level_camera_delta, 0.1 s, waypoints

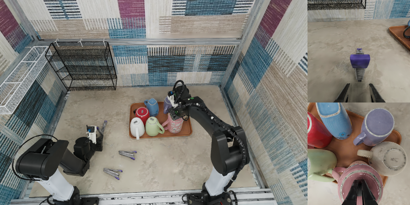R 106 748 534, -18 88 44, 91 -2 42, 7. L -330 853 455, 9 44 89, 100 -1 -10, 33. Camera 883, -1 77 64, 100 2 0

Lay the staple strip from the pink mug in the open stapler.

R504489496499501498497 L511504488491504492495
